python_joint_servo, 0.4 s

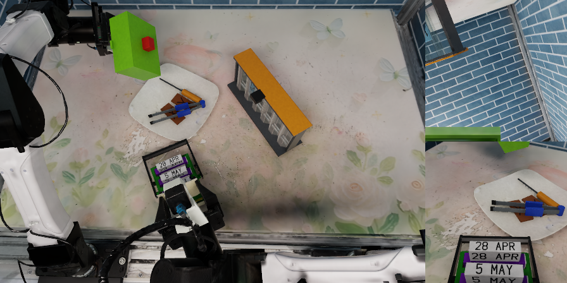R joints 93 94 51 3 62 35, 129 77 170, 86 41 -31, 44 -90 3, 65. L joints 8 133 111 -42 77 -97, 515 213 184, 22 -95 -20, 93 15 32, 3. Camera 14 -2 709, 38 3 -93, 3 -100 -3
right.servo_j([1.624, 1.642, 0.886, 0.060, 1.080, 0.602])
right.gripper.move(0.065)
left.servo_j([0.145, 2.320, 1.930, -0.727, 1.352, -1.691])
left.gripper.move(0.003)

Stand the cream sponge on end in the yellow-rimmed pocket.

right.servo_j([1.626, 1.645, 0.881, 0.106, 1.090, 0.600])
right.gripper.move(0.058)
left.gripper.move(0.000)
